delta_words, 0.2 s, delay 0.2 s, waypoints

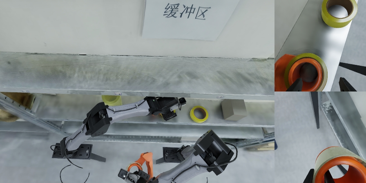R -16 827 -35, -49 84 25, 45 0 89, 17. L 215 798 305, 57 80 19, 32 0 -95, 60. Camera 893, 1 88 48, 100 -2 0

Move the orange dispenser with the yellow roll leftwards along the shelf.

R right 0 tipaway 0 close 17 L left 5 down 34 near 3 tipnear 3 tipleft 8 close 1
